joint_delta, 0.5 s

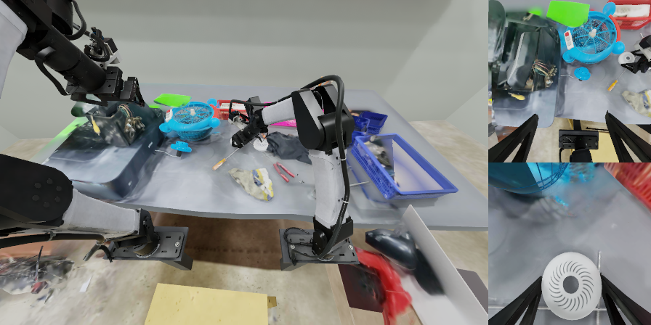R joints 25 126 85 -17 -15 -22, 458 3 15, 36 47 -81, 79 -62 -1, 76. L joints 13 78 100 -85 7 11, 276 307 307, 48 0 -88, 1 -100 1, 92. Camera -113 -16 542, 63 -1 -77, 1 -100 2

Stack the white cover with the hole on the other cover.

R497468554416497493459
